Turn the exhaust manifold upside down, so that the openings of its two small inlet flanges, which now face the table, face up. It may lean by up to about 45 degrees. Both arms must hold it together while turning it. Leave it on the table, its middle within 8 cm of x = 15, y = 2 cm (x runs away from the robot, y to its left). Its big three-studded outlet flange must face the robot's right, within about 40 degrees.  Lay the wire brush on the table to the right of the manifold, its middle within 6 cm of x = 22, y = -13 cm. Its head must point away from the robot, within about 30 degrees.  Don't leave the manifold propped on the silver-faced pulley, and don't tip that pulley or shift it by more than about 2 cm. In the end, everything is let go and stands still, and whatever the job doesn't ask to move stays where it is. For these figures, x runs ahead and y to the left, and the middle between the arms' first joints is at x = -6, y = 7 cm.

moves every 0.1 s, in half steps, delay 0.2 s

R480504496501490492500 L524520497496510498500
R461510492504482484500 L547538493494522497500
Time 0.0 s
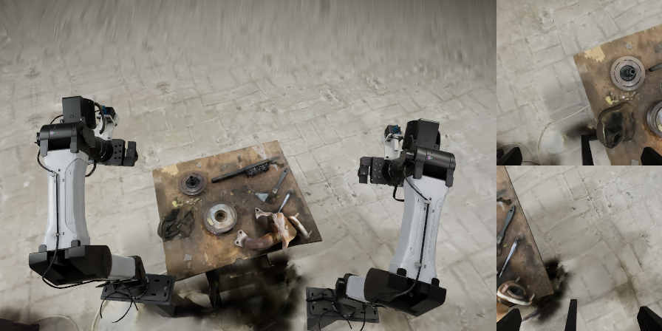C555 R586666364503588548600502491095 L408667376502589546600500496095

R451510487504478480500 L559546492492528497500
R453508489506476477500 L567542497501532494500
R458508498509476473500 L570536503509536491500
R466514502507480475500 L568532505511534491500
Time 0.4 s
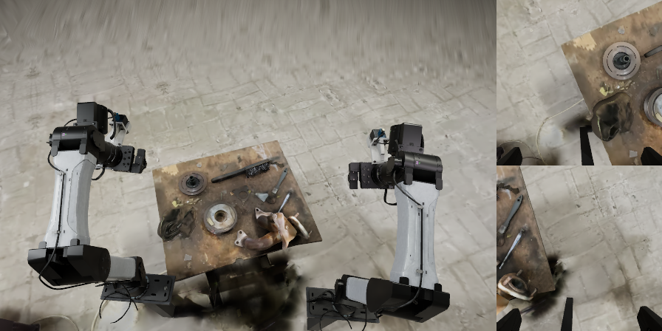C555 R579669362502588548600497501095 L414674375506592539599499488095

R465518504507480473500 L572528507515536490500
R465516506511478471500 L575530512517538488500
R469512507511480473500 L567526511517536488500
R469510507515480473500 L571526511518538486500
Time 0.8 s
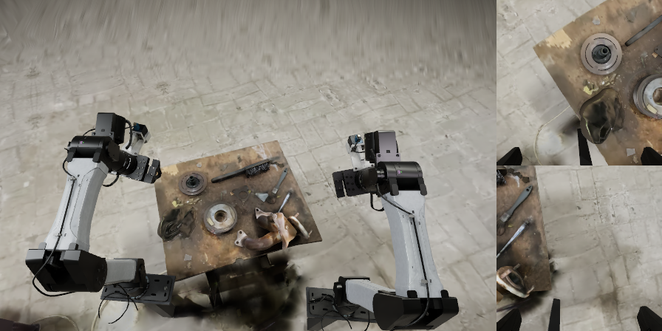C555 R570673362505587549598485516095 L423682374515591538596496471095

R467510509517478472500 L577526512520540484500
R469508507515480475500 L571520509520536484500
R465508506517478474500 L574520506520538482500
R461508508521478472500 L578520506522540480500
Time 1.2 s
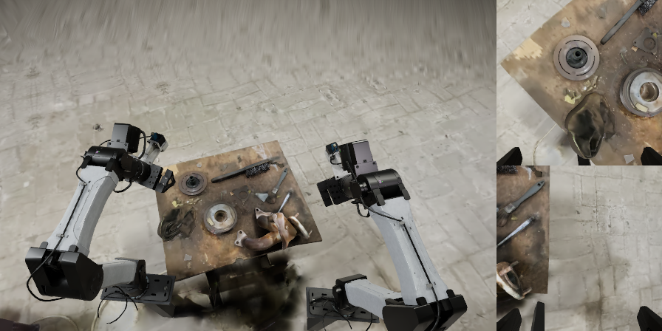C555 R562678362508584553592473530095 L433690373526589537589492455095

R467508505519480476500 L568516503520536482500
R465506504521480476489 L572518499522538482490
R461506506525478476489 L576518500524540480490
R466504502522480480494 L569512497522536482494
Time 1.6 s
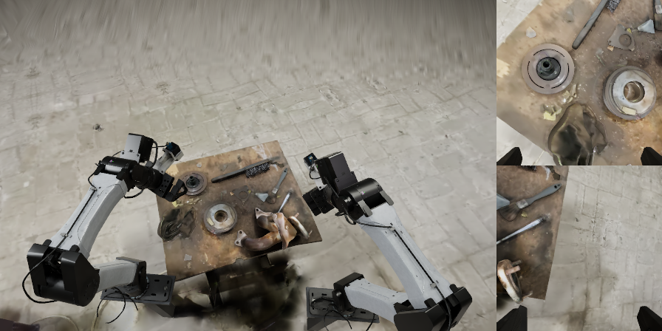C555 R554682361509580559582461541092 L442697373538586535580489440092

R462506500524478480493 L571512495524538480493
R456506499526478479493 L577514494527540477493
R464504498524482482500 L565508493522534480500
R458506494524480480492 L569508489522538478493
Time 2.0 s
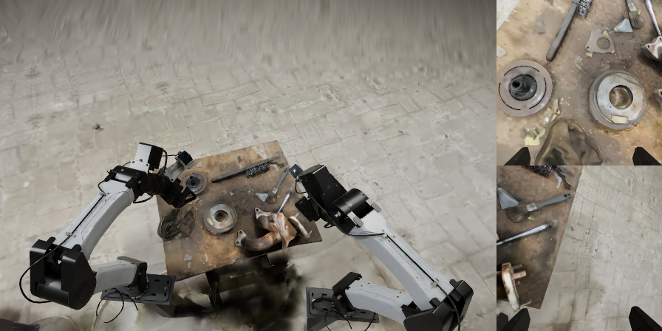C555 R547686360507575566571450549080 L451704371548581533568489427080

R455508491528478481492 L574506488527540477493
R465502492526482485500 L562506484522534480500
R463506488526480485493 L563508478522536478493
R459506486530478485493 L567506479527540477493
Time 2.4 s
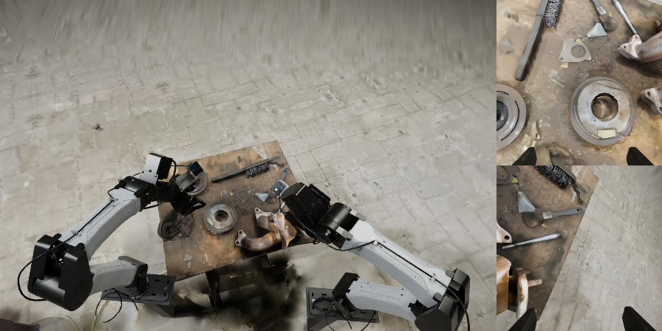C555 R537691356503569573557439555071 L460710367559575529554490416072

R465504486527482489500 L558504482522534478500
R462510480527480489500 L559504476522538478500
R460508478531480489500 L561506474525540476500
R466504480527484491500 L553504475522534480500
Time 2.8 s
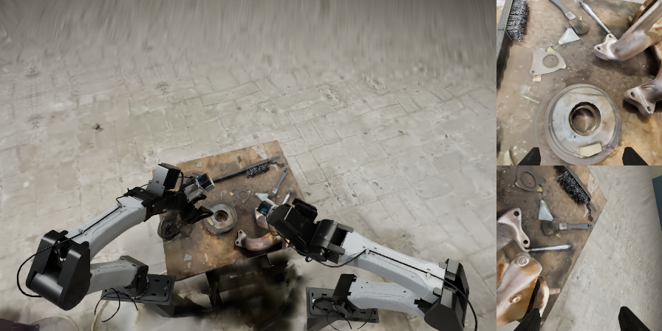C555 R530696352497562578543430557064 L467714363568569525540493409066

R466510474527482489500 L554506467522536478500
R465512470531480489500 L554502467527538475500
R473514473527482491500 L547502471522534478500
R475520469527480489500 L546502465524534478500
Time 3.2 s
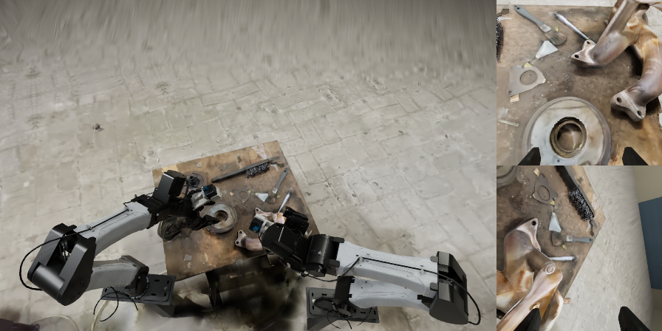C555 R524700346489554584531422554064 L474718359575563519525499403066

R473520467531480491500 L548498463529536475500
R479516472527484493500 L542496466524532478500
R481522466527482491500 L540498464527534477500
R484522464529480491500 L544494464531536475500
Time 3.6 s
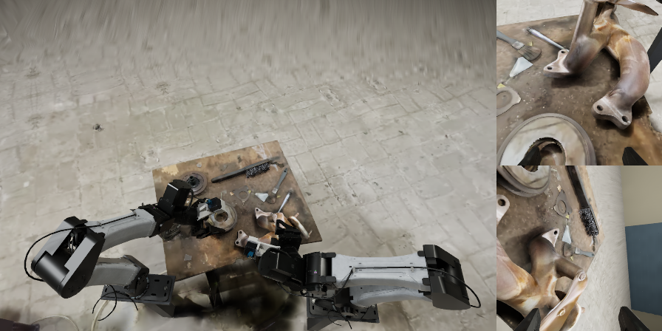C555 R519708339479546586516415550064 L479723353582557512511505401066

R489520469527484493500 L536496466526532479500
R495528471527484489500 L536496464528530479500
R498526478527486491500 L536492467531528475500
R500530478525484491500 L534496465531528477500
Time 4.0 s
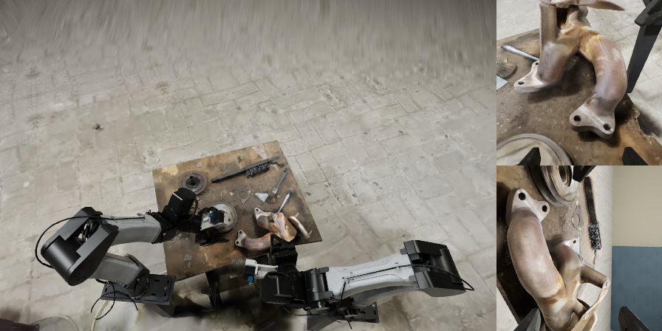C555 R517715332471540587503409542064 L483726347586551505498514401066

R503524494517492492500 L531496475528524481500
R499514510511498495500 L528486485526518481500
R498510516509502495500 L525486489524514482500
R500512516507502495500 L519490490520512486500
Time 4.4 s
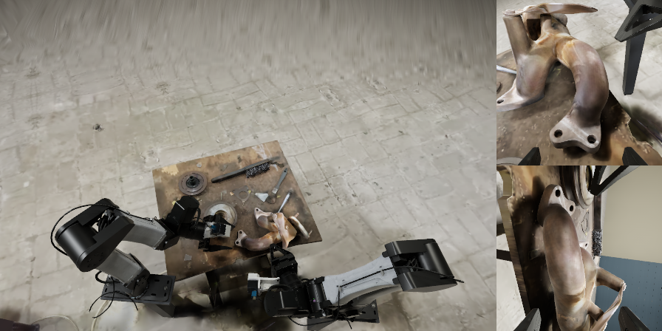C555 R518723329465535587492407535064 L487729343589546501489524404066

R501512512505502494500 L517492492517510490500
R501510510502500496500 L515492495515508491500
R499510510500500496500 L511494493513506491500
R501514510501500494500 L509500493513504493500
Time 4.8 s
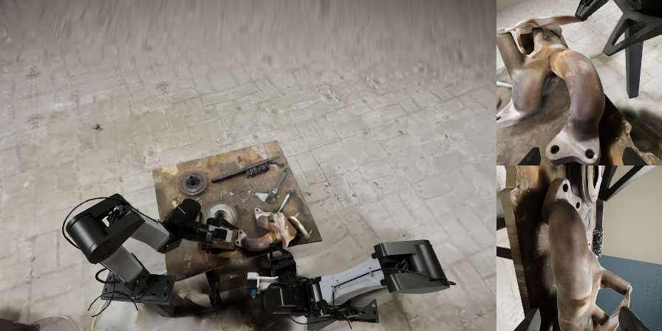C555 R518725331467534588488406532064 L489729341591542500485531406066

R501514508501500492500 L509502493511504495500
R501510506 L508496497511504495500
R500504504 L506492501509502495500
L504492500507502495500
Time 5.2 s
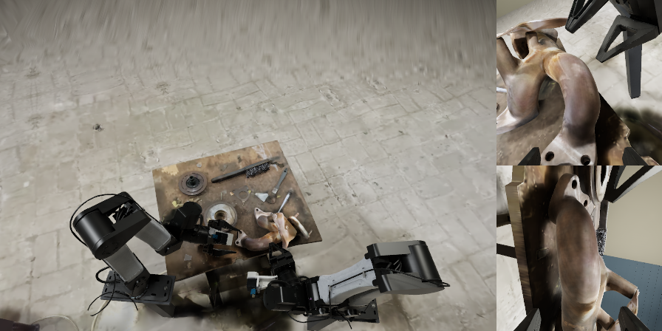C555 R518727332468536588485407533064 L490730340591541500484535408066

L504494498504502496500
L502496496504504496500
R504500502 L502498496
R504500502
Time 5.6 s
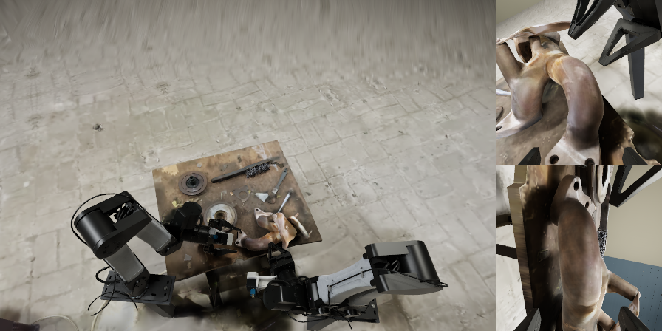C555 R518728332468536588485407533064 L491730340592540500484537409066

hold
hold
hold
hold
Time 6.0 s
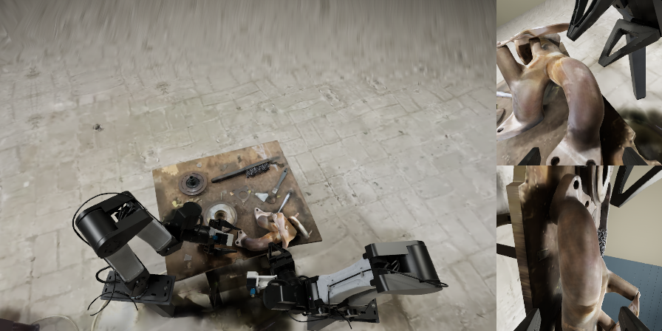C555 R518728332468536588485407532064 L491729340592539501484539409066

hold
R496506518 L518508498
R491512529 L532514497
R484514535 L542516502
R474504519499494506500 L539500516502494496500
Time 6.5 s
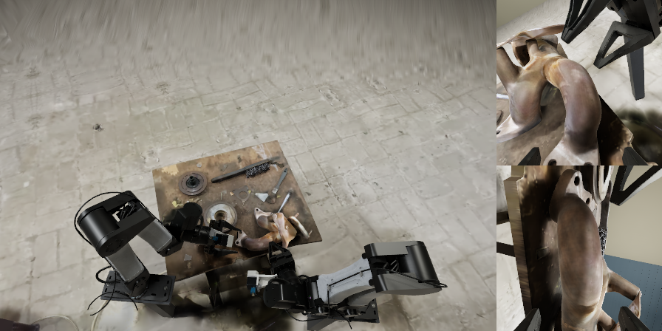C555 R519729334470536589484407532064 L492731339592540498482538409066

R466494515499492512500 L536490526505490494500
R470496513499492510500 L532492525504490496500
R474498513499494508500 L530496523502490496500
R477500512499494508500 L528498521500490498500
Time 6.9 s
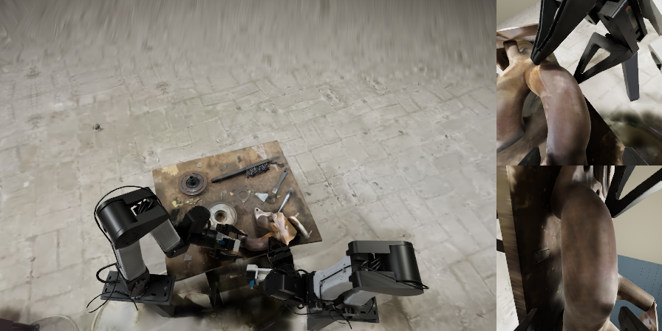C555 R518731338472536589483407533064 L497734337591540495479538410066

R477498510499494508500 L524498519500490498500
R479498508499494508500 L524496521502490498500
R481498508499496506500 L522496520502490498500
R483496506499496506500 L518496520500490498500
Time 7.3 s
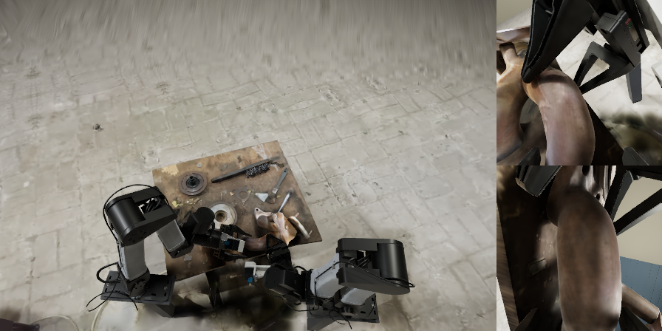C555 R517732341471536588483407533064 L500734337592540496479538410066

R486496503499496506500 L514496520500492498500
R488496501499496506489 L512494519500492498485
R488496501500498504489 L510494519500492498485
R490498501500498504486 L510494519500492498485
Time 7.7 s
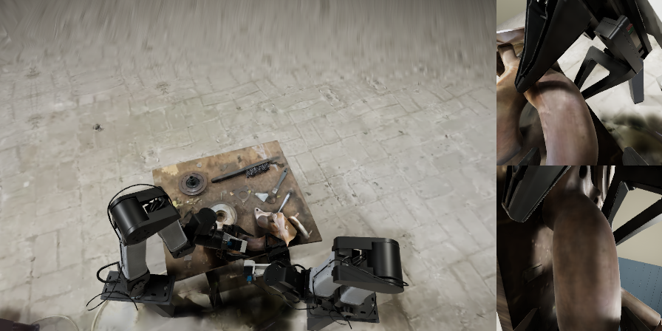C555 R516732342470536588483407532062 L501735338592540497480538410062

R494500501500498504491 L509496515498492500492
R494502501498498502487 L507498513500494500488
R496500502500500502492 L505500509500496500491
R500500502500500500460 L503500506500496500460
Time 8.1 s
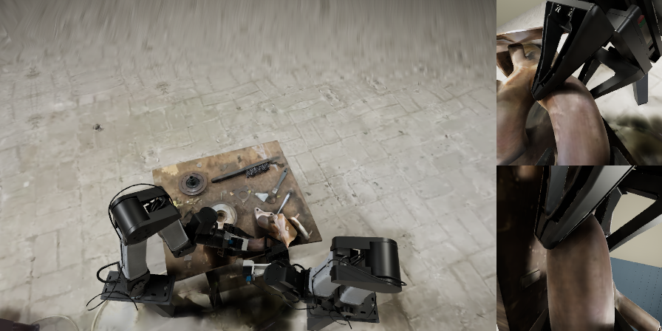C555 R515732342468536588484407532044 L502734339592539498482539410042

R500500502500502502460 L503500506500496500461
R500500502500502502460 L503498506500498500461
L503498506
L503498506
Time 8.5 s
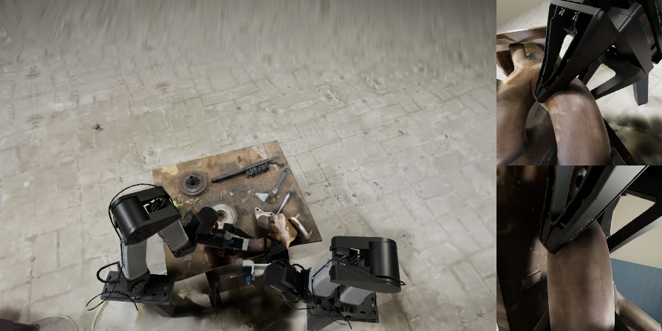C555 R515732342468536588484407532041 L502734339592539499482539409040

L503498506
L504498504
L504498504
L502498504
L502498504
L502498504
L502498504
L502498504
R496466500486498503490 L500464502486496501490
R494432499472496503490 L498428498474494501490
R492420497459494504490 L495412493460492502490
R488416497459494504490 L493406493458492500490
R488422501460496500490 L494414499462494496490
R491422507462496498490 L497414506463492492490
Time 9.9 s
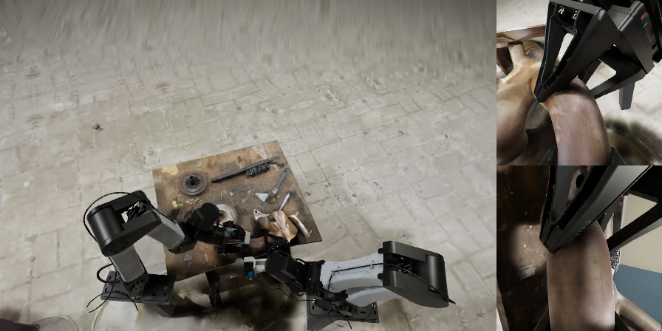C555 R514727341464552577485415550041 L502729337590544494485519403040

R491422507462494500490 L497416508463492490490
R489424505461494504490 L495416506463494488490
R487426505461492508490 L495418506463494488490
R485428505461492508490 L495420508463494488490
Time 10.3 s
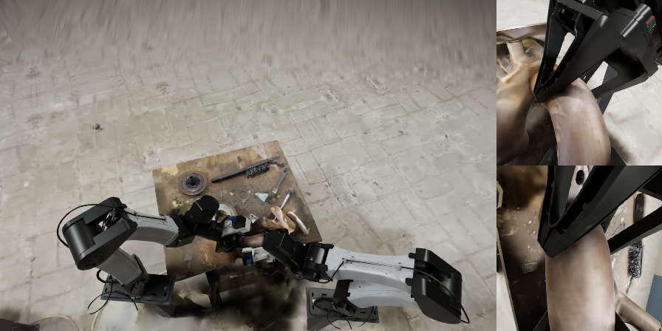C555 R513721341464571560482432571041 L501721336589545488491491401040

R485430509461492510490 L495424512463492490490
R485432509459492510490 L493426513463492490490
R483436506459492512490 L493428511461492490490
R483438504456494514490 L491432511459492490490
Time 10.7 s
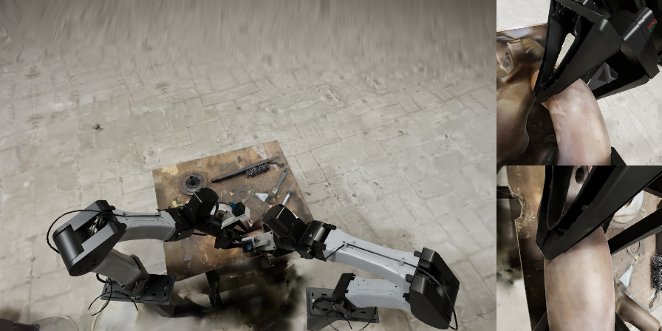C555 R512717341462584538480452585041 L500715336589542482497466406040

R484440502454494513490 L491434509459494490490
R482442502454494515490 L491438509457494489490
R482446500452492515490 L491442507457496489490
R484448500452494515490 L491444507455496489490
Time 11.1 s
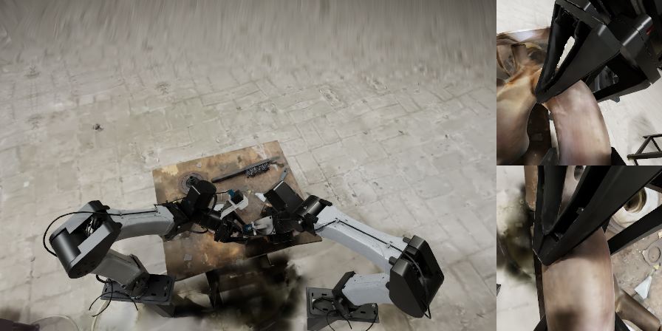C555 R511714343461591515478475594041 L499711339590539479505444417040

R484450500450496515490 L491448507453496489490
R486454499448496515490 L493452505451498489490
R486458499446498513490 L493456507449500489490
R486462499446500513490 L493460507449500489490
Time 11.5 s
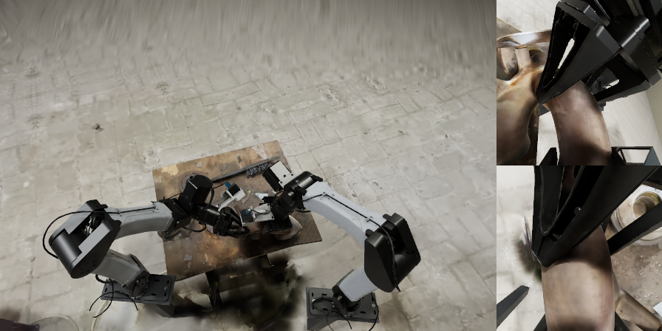C555 R509713345459590490473499596041 L498708341591535478512426434040

R484470498444500512490 L493468505447500488490
R484478496442500512490 L494476503443500490490
R485486492451502511490 L492486497451504489490
R485492486461502510490 L491492489461506490490
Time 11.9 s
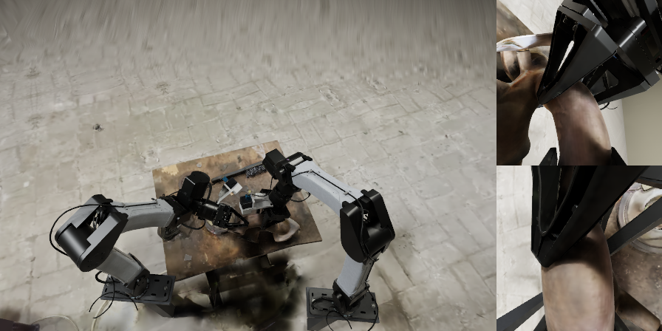C555 R508714349458584467469521593041 L498708346593529477516413453040

R484496482471504509490 L492496483471508491490
R484498482475502507490 L492498481477508492490
R481502486479500508490 L490502483481508492490
R483504490481500508490 L490506485484506494490
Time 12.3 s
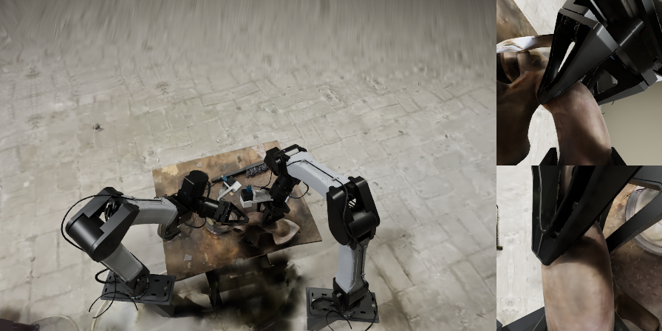C555 R508715349456577454470536588041 L498709347594523474515406470040

R483508494483498508490 L489508487488506495490
R483510492485498507490 L490510485488506497490
R485510490487496507490 L491510485490504497490
R487510491489496507490 L491508485492504499490
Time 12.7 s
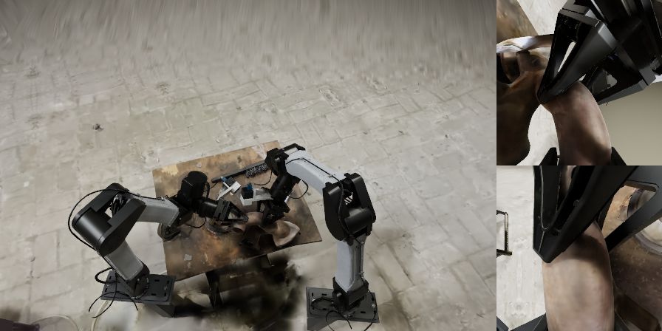C555 R508716350455574450471541586041 L497710348594519473513404476040

R487510489491496505490 L494508483494504499490
R487510489493494505490 L494508483496504502490
R487510489493494505490 L494508483496504502490
R487510489494494503490 L494508483496504502490
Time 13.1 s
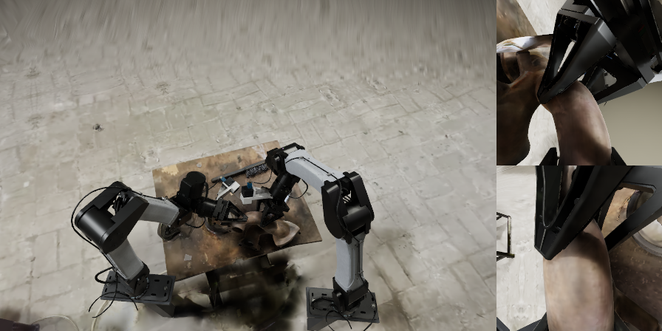C555 R508716350454572448471543586041 L497710348595517473511403478040

R487510489494494503490 L494508483496504502490
R487510489493494505490 L494508483496504502490
R487510489494494503490 L494508483496504502490
R489510489494494503490 L494508483496506502490
R489510489494496503490 L496506483496506502490
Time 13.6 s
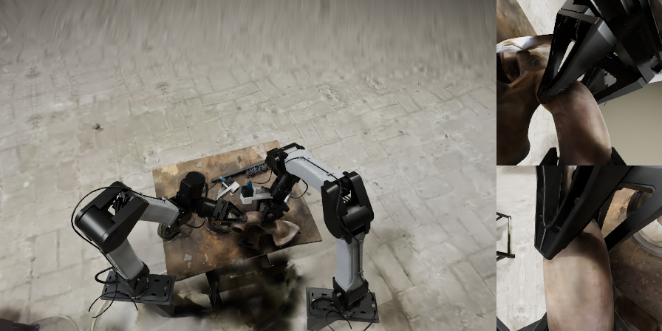C555 R508716350454572448471543586041 L497710348595517473511403478040

R489510489494496503490 L495506485496506502490
R489510489494496503490 L495506485496506502490
R495504493498498502490 L499504492498502500490
R500500500500500500490 L500500500500500500490
R500500500500500500523 L500500500500500500526
R500500500500500500523 L500500500500500500526
